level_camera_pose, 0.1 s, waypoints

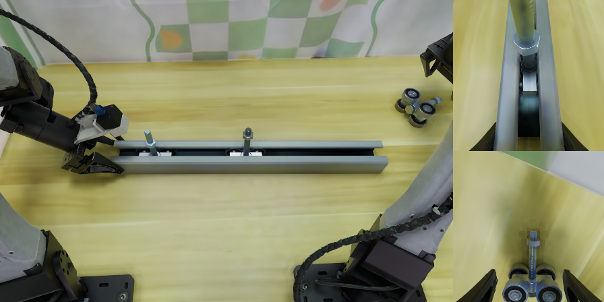R 464 478 485, 23 96 13, 42 2 -91, 71. L -199 528 329, 71 71 1, 2 0 -100, 55. Camera 554, 1 84 55, 100 -2 0
R616619371523596513542502409071 L450632332571571501502500400055

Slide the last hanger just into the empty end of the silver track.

R616621370523597510541500409072 L450632332571570502502500400013
